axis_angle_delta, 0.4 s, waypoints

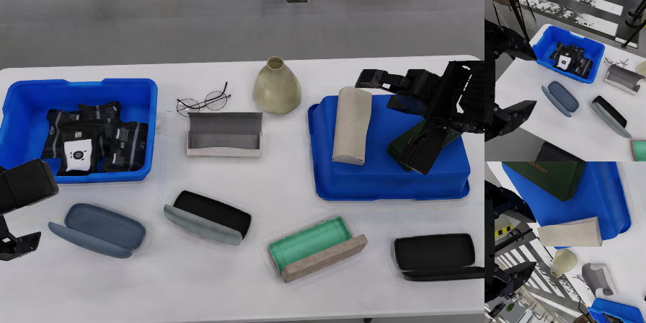R 636 -257 160, 59 35 -73, 18 82 54, 81. L 386 333 225, 42 0 -91, -84 -39 -39, 83. Camera 136 7 852, 46 -1 -89, -3 -100 0

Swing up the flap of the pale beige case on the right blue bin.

right position: 0.3 -0.1 -0.2; rotation: -0.86 0.25 0.44 0.7; gripper: 8.2
left position: 0.0 0.0 0.0; rotation: 0.55 -0.20 -0.81 0.1; gripper: 8.4
